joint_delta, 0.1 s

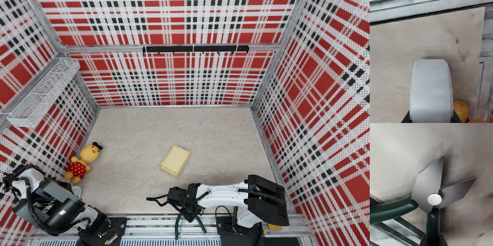R joints 75 84 43 -49 -1 30, 51 -97 18, -1 0 -100, 71 -70 -1, 11. L joints 60 77 52 -64 5 -110, 119 483 83, 9 -2 -100, 16 99 0, 33. Camera -120 -68 875, 64 0 -77, -1 -100 -1

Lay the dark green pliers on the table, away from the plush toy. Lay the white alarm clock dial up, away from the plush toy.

R500494505488500499489 L501497506490501501467
